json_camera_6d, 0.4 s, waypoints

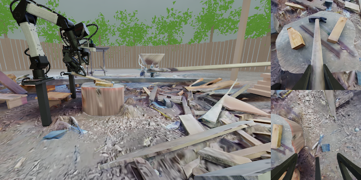R -320 -165 779, 35 92 16, -12 21 -97, 92. L -444 -134 1106, 67 67 33, 23 23 -94, 28. Camera 404, 0 -98 -22
{"right": {"position": [-0.320, -0.165, 0.779], "rotation": [0.930, -0.318, -0.185, -0.120, 0.214, -0.969], "gripper": 0.092}, "left": {"position": [-0.444, -0.134, 1.106], "rotation": [0.708, -0.707, -0.001, 0.232, 0.233, -0.944], "gripper": 0.028}}

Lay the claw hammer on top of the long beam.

{"right": {"position": [-0.320, -0.165, 0.779], "rotation": [0.930, -0.317, -0.186, -0.122, 0.209, -0.970], "gripper": 0.094}, "left": {"position": [-0.436, -0.161, 1.102], "rotation": [0.656, -0.754, -0.007, 0.254, 0.230, -0.939], "gripper": 0.000}}
